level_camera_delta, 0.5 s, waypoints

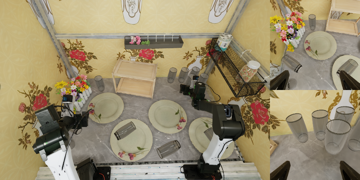R 378 756 661, -1 38 93, 99 12 -4, 90. L -280 565 325, 2 61 79, 100 -1 -2, 91. Camera 887, -1 77 64, 100 1 0

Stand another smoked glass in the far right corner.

R353502403427527532501 L500500500
